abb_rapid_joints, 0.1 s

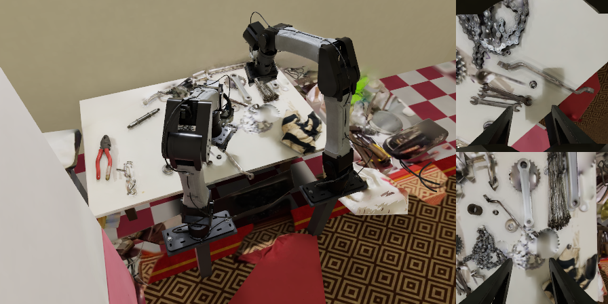R joints 16 108 97 -59 7 19, 426 -135 148, 36 -3 -93, -9 -100 0, 56. L joints -27 86 56 -52 3 22, 244 93 73, 11 -12 -99, -76 -65 0, 61. Camera -441 303 856, 62 -23 -75, -35 -94 0
T_ROB_R: MoveAbsJ [15.6,108.3,96.7,-58.6,7.2,19.3], vmax, fine, tool0;
T_ROB_R: g_MoveTo 56.0;
T_ROB_L: MoveAbsJ [-27.2,85.6,56.4,-52.1,3.5,22.1], vmax, fine, tool0;
T_ROB_L: g_MoveTo 61.5;

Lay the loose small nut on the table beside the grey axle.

T_ROB_R: g_MoveTo 55.9;
T_ROB_L: MoveAbsJ [-28.0,87.5,54.1,-47.6,3.4,21.3], vmax, fine, tool0;
T_ROB_L: g_MoveTo 36.1;
